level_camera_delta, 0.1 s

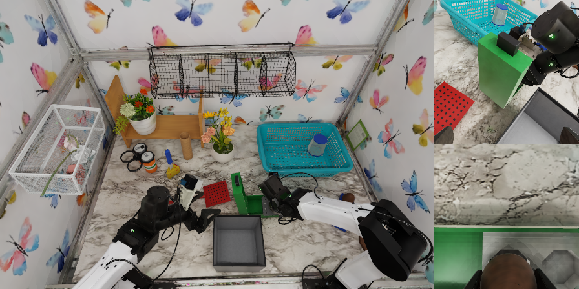R 198 847 420, -1 88 47, 100 -1 4, 42. L -36 683 345, 80 36 48, 58 -28 -76, 91. Camera 886, -1 76 65, 100 1 0

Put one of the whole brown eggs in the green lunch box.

R501500500499501500495 L500497498501500500501
